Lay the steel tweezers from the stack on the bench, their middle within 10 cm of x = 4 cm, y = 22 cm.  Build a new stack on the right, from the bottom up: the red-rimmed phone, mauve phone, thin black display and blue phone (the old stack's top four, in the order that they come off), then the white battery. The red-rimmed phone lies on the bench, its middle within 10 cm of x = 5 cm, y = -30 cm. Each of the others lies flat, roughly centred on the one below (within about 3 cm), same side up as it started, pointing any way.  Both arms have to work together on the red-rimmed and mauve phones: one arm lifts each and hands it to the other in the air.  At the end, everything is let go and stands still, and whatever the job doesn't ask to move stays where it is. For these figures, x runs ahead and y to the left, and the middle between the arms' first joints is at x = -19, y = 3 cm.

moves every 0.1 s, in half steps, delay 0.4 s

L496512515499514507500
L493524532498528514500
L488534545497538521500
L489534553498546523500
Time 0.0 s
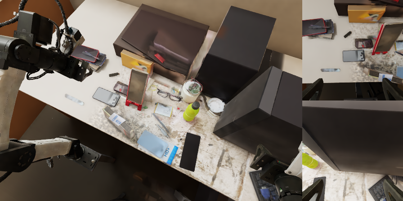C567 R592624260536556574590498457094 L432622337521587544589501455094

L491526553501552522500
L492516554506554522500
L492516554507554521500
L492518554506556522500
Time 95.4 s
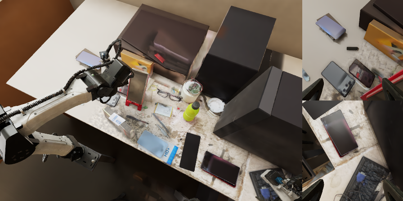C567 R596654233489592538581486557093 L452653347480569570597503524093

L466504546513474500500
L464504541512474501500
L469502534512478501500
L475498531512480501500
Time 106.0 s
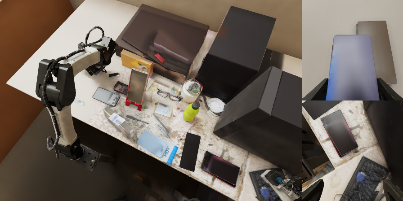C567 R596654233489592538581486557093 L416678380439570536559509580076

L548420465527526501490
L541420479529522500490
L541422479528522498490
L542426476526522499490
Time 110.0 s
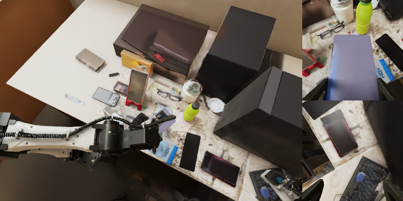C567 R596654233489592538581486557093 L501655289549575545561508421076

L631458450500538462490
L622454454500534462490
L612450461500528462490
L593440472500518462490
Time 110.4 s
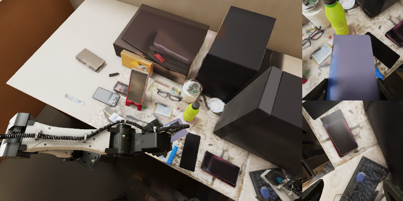C567 R596654233489592538581486557093 L515660281557576531541506409076

L588438477502514462490
L583440479500512462490
L586442480501512464490
L582444482501510464490
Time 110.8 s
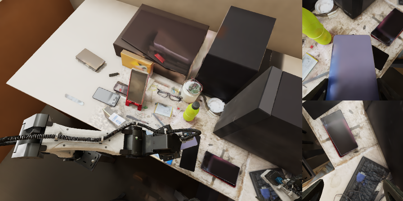C567 R596654233489592538581486557093 L524664275561577519526503403076

L578442484501508464490
L577440484501508464490
L577440484501508464490
L577440484501508464490
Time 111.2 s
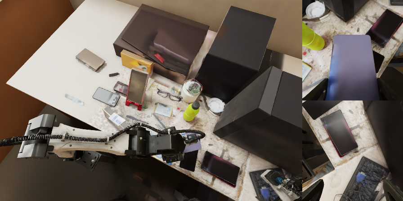C567 R596654233489592538581486557093 L528665273563576514519502402076

L571440487501504464490
L566438491501502464490
L563434493501500464490
L561434494500500467490
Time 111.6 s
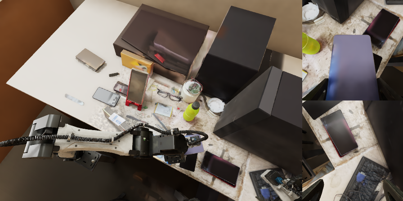C567 R596654233489592538581486557093 L530667271564576510514502401076

L561434494500498467490
L561436494500498467490
L554444497501498469490
L544454500501498473490
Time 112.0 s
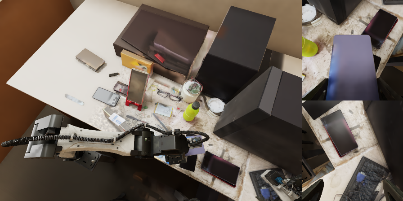C567 R596654233489592538581486557093 L531667271565576509512501401076

L534464502501498478490
L526472503501496482490
L520476504500496487490
L512484503500498491490
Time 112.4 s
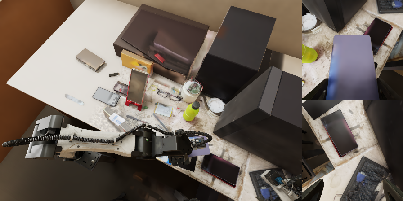C567 R596654233489592538581486557093 L535663270568572508511501401076

L506490504
L502496504
hold
hold
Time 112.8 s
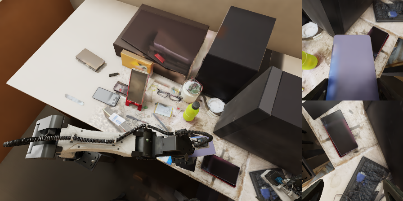C567 R596654233489592538581486557093 L538660269574567508511500401076

hold
hold
L523514487500510500490
L545528475499522503490
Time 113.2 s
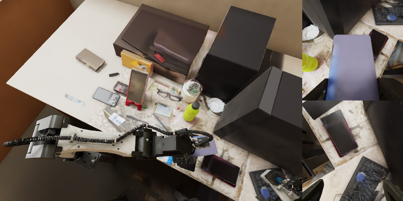C567 R596654233489592538581486557093 L539659270575565509512500401076

L566538463499532503490
L570544452499542503490
L569542448500546500490
L568540447499548498490
L569538448498548496490
L567540449499548498490
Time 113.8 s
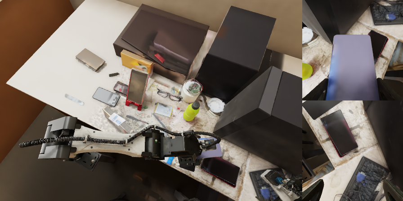C567 R596654233489592538581486557093 L545662268575566506508500400076

L565542450497550499490
L562544449498550501490
L551554452497548503490
L533562458498542510490
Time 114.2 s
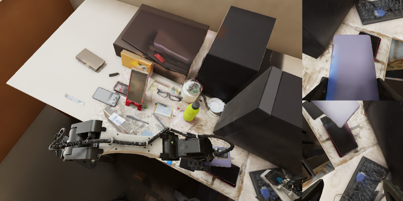C567 R596654233489592538581486557093 L557670262574567493490500400076

L515566466497538512490
L505562473498532514490
L494550478498526514490
L487546486497520512490
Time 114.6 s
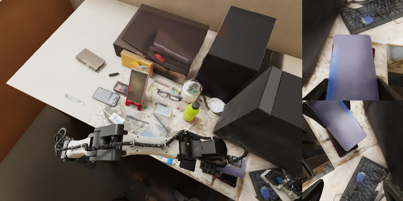C567 R596654233489592538581486557093 L573675255575562477469502405076

L481544491497516512490
L479546492497514512490
L480548494497512512490
L480548496496512511490
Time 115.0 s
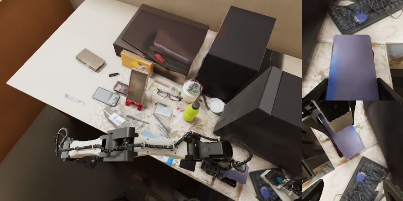C567 R596654233489592538581486557093 L577681252572563470460502408076

L480546496496510511490
L482540495495510509490
L483540497495510509490
L483544497495510509490
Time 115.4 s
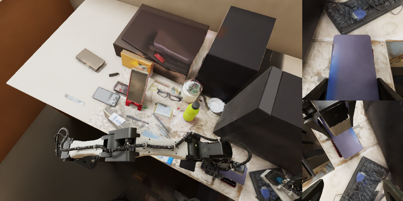C567 R596654233489592538581486557093 L577684251570564469458502409076

L483544497495510509490
L483538497494510507490
L483532497494510507490
L483530497494510507490
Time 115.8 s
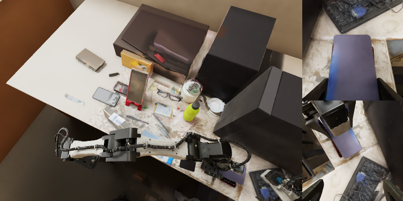C567 R596654233489592538581486557093 L577685251569565469458502409076

L483532497494510507490
L483532497494510507490
L484532499496508506490
L485528500499504507490
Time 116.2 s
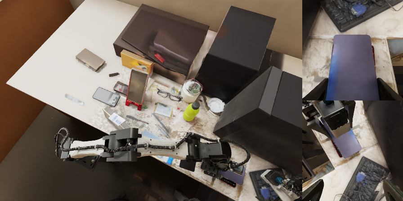C567 R596654233489592538581486557093 L577686251569565469457502410076

L491518500
L497504499
hold
L500496500
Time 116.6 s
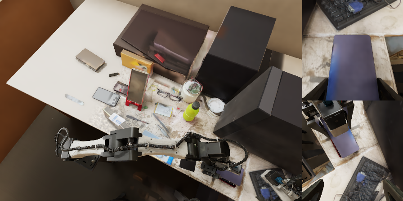C567 R596654233489592538581486557093 L576689250567566465455499411076

L500496500
L500496500
L500496500
hold
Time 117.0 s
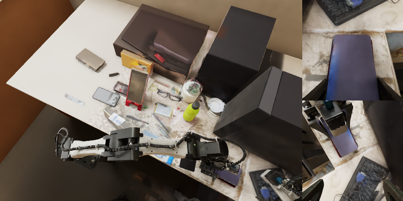C567 R596654233489592538581486557093 L575691250566566465454498411076

L500496500
hold
L500496500
L500496500500500500514
L500496500500500500513
L500496500500500500512
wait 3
L489470505
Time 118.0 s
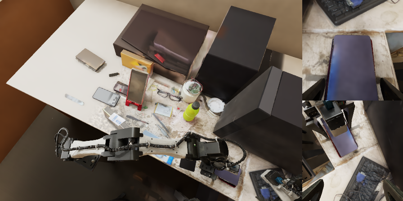C567 R596654233489592538581486557093 L575691250566566465454498411087

L480440509500498500500
L476432511
L450430521501492502500
L429440533501488502500
L412456543500486504500
L420458550502482499500
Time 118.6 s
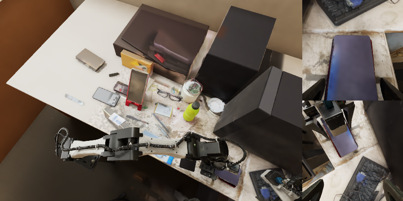C567 R596654233489592538581486557093 L575690250566566465454498411087

L428456553502480495500
L430454552501478493500
R495500504 L431452550501478493500
R491502509497498499500 L431452550501478493500
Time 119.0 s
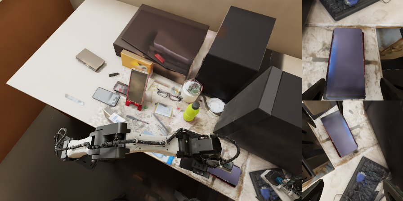C567 R596654233489592538581486557093 L563683253564569466455497411087

R487504510 L429454551501478493500
R466510527491496495500 L425460552502478495500
R448518540485494492500 L422464551503478497500
R437520549481492487500 L422466551503478497500
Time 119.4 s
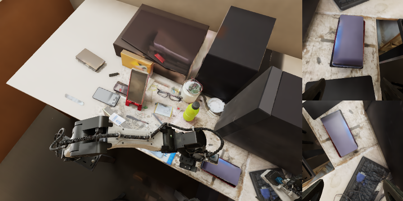C567 R596654233489592538581486557093 L550679259565570470461497408087

R441520545479498483479 L422470550503478497500
R448524544479502483479 L419472549501478497500
R451526542479506483489 L419474549502478499500
R452524544481506482500 L417476549502476499500
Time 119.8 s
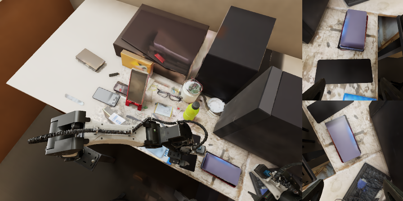C567 R589655239487593534576488563093 L538674266568569476468498405087

R452522544484506481500 L412482547501476502500
R452522544486506480500 L407490547500478504500
R453524546486506480500 L402496545500478509500
R452526549487506482500 L399500544499478512500
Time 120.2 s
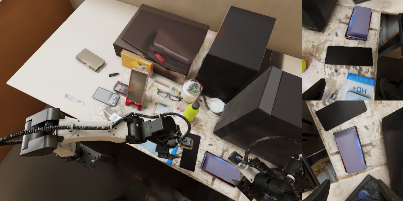C567 R576659247489597523569491572073 L526669272571568481475499403087

R451528551487504482500 L395506540499480512500
R450526554490502483500 L394510538498480514500
R448520559494502483500 L393514536498482514500
R449514566499500483500 L394514534498484514500
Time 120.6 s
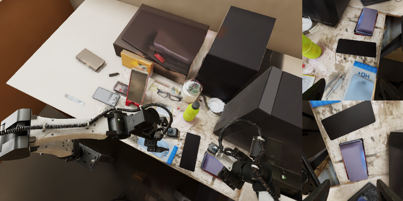C567 R565661253494599514564493577073 L515663279574566488484501401087

R447512571501500484500 L393516530498486514500
R446514574502498486500 L392516524496490515500
R443516573503496488500 L395518520494490516500
R444518574504494489500 L394522518494492516500
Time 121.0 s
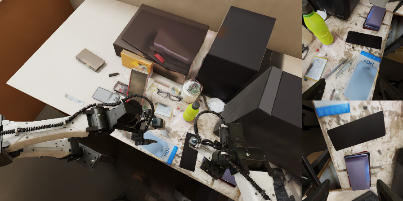C567 R553667259497600504559498581073 L502660287575566497495501400087

R443520577505494491500 L394524514492492515500
R442520580505492491500 L395526511492494515500
R442522580506492493500 L396524509490494516500
R440524581504490494500 L399524505489496514500
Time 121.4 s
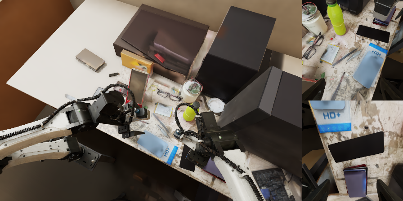C567 R543670267501600501554499584073 L488656295575566505505503400087

R442524580505490496500 L402522502488498512500
R446528584505488497500 L416516495489500510500
R453530584506488499500 L431510488490504507500
R454532587505488502500 L444504484492506506500
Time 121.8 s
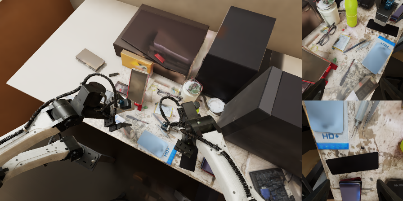C567 R533674276502600499548500588073 L474654302573568513514503401087

R461534591506486504500 L465500481493506503500
R464536594505484506500 L482502475494508501500
R467538590504482509500 L493504470492508502500
R478538592505484511500 L493504475494506501500
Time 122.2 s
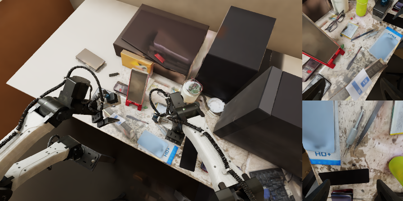C567 R525678288502600499544500590073 L461656307569571516521502402087

R488538583504484514500 L494504478494504501500
R499534573503488512500 L495502480494504501500
R503530563502490510500 L494502483494502501500
R499524545502490508500 L497504488
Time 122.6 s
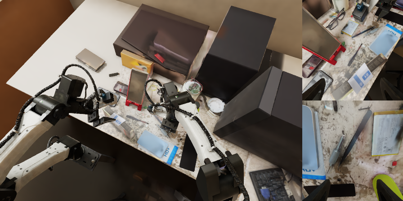C567 R520683302499600502538499592073 L458656307569571515519502402087

R495524533499490507500 L497502495
R495524527498492505500
R498524525498494505500
R502526519495494504500
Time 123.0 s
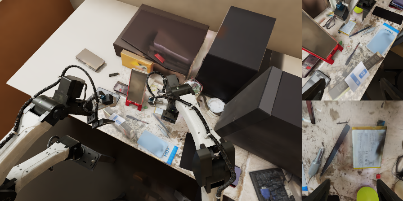C567 R520686313493600504535499594073 L458656305569572512517500402087

R503524516495494503500
R501524517495496503500
R500524515495496503500
R502526508495496503500
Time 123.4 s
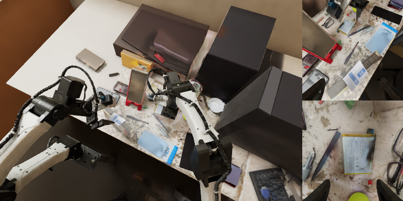C567 R519687317490599506533498595073 L457656304569572512517499402087

R502524504494496501500
R502522499494496501500
R502520499494496501500
R502520499494498501500
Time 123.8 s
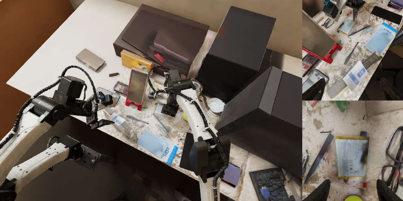C567 R519688321488599507532497595073 L457656304569572512517499402087

R502520499493498499500
R501518497
R500512496
R500504496
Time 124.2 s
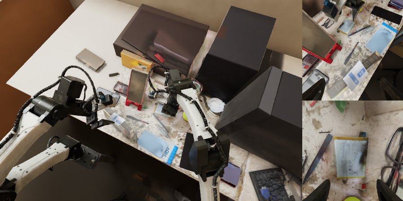C567 R519688321488599506531498595073 L457656304569572512517499402087

hold
hold
hold
R500508500503502501500
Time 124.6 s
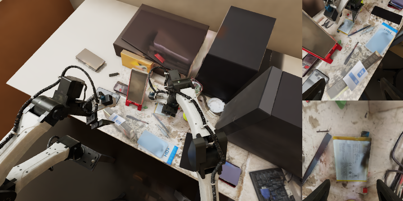C567 R520691321488599503530501595073 L457656304569572512517499402087

R501518497
R502524495503504501500
R501520502504504500500
R499508512510506502500
R497502517512504501500
R498502514510504502500
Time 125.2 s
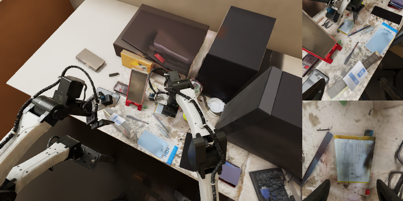C567 R520694319489599501530503595073 L457656304569572512517499402087

R499504512508504503500
R498510510507504501500
R498510510507504501500
R498510510507504501500
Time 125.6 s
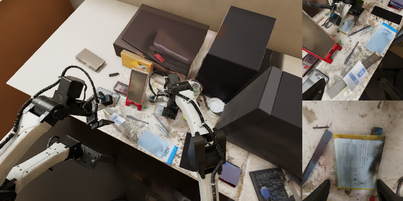C567 R520697318489599500530504595073 L457656304569572512517499402087

R498508510507504501500
R500508509507504501500
R498508510507504501500
R498508510507504501500
R498508510507504501500
R498508510507504501500
R498508510505504502500
R500508509505504502500
R499508507
R499508507
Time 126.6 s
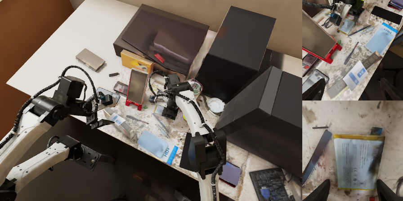C567 R520697319488599501530503595073 L457656304569572512517499402087

R499508507
R499506507
R500506509
R499498507
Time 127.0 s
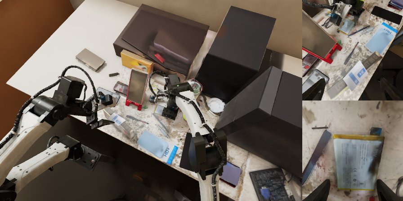C567 R520697319488599502531502595073 L457656304569572512517499402087

R499490507
R498488510
R498488510
R497490512
R496490515
R496494515
R496498515
R498504514
R497508512
R498508510
R499508507
R499508503
R499508503
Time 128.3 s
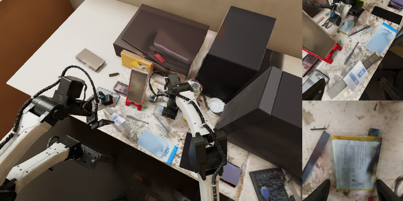C567 R520697319488599503531501595073 L457656304569572512517500402087

R499508503
R500508500
R500506500
R499504503
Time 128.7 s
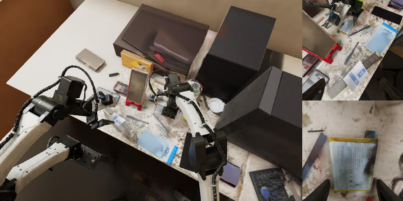C567 R520697320488599504531500595073 L457656304569572512517500402087

hold
hold
hold
R499496503
R499496503
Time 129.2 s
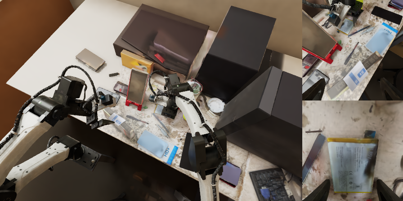C567 R520697320488599504532500595073 L457656304569572512517500402087

R499496503500500500460
R499496503500500500460
R501496502500500500460
R500496500500500500460
R501496497500500500460
